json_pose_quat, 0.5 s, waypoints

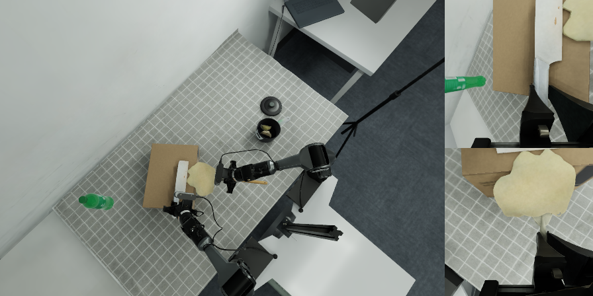R 302 42 108, 34 24 -91, 57 -82 0, 12. L 381 274 130, 58 -2 -81, -70 -52 -49, 27. Camera 184 188 1273, 18 -20 -96, -74 -67 0
{"right": {"position": [0.302, 0.042, 0.108], "rotation": [0.064, -0.933, -0.292, -0.202], "gripper": 0.012}, "left": {"position": [0.381, 0.274, 0.130], "rotation": [0.142, -0.829, 0.467, -0.271], "gripper": 0.027}}

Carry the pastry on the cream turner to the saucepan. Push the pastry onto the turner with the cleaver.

{"right": {"position": [0.302, 0.041, 0.108], "rotation": [0.064, -0.933, -0.291, -0.202], "gripper": 0.000}, "left": {"position": [0.405, 0.289, 0.160], "rotation": [0.141, -0.827, 0.468, -0.279], "gripper": 0.000}}
